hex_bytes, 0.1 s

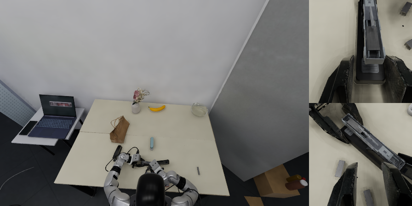R 8 1003 302, -45 68 57, 77 -2 64, 24. L -60 1048 344, 86 51 -5, -6 -1 -100, 32. Camera 1057, 2 74 68, 100 -2 0

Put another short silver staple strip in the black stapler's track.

7E47CA8147A57E1852B54800800800800800800FFF
